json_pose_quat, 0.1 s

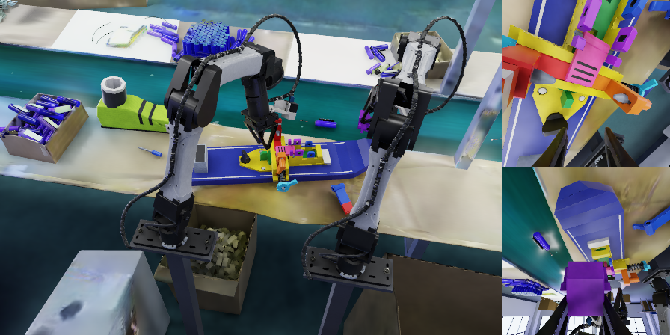R 358 -221 181, 5 48 -88, -100 9 -1, 34. L 281 40 108, -27 -20 -94, -73 -60 33, 41. Camera -579 -89 970, 66 12 -74, 19 -98 0
{"right": {"position": [0.358, -0.221, 0.181], "rotation": [0.186, -0.654, 0.715, 0.164], "gripper": 0.034}, "left": {"position": [0.281, 0.040, 0.108], "rotation": [0.149, 0.891, -0.422, -0.079], "gripper": 0.041}}

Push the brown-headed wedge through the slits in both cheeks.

{"right": {"position": [0.347, -0.181, 0.175], "rotation": [0.185, -0.679, 0.687, 0.179], "gripper": 0.000}, "left": {"position": [0.279, 0.051, 0.121], "rotation": [0.219, 0.910, -0.347, -0.058]}}
